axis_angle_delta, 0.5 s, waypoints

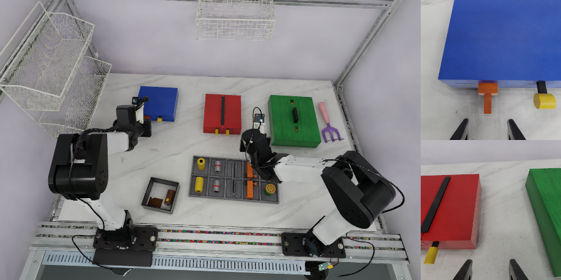R 377 -113 95, 88 0 -47, -1 -100 -2, 34. L 430 316 51, 73 -1 -68, -1 -100 0, 35. Camera -110 45 853, 51 0 -86, 3 -100 2

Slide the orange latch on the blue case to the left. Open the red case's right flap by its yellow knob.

right position: -0.4 6.3 -2.7; rotation: 0.00 0.99 0.13 9.9; gripper: 3.4
left position: 0.0 0.0 0.0; gripper: 3.4
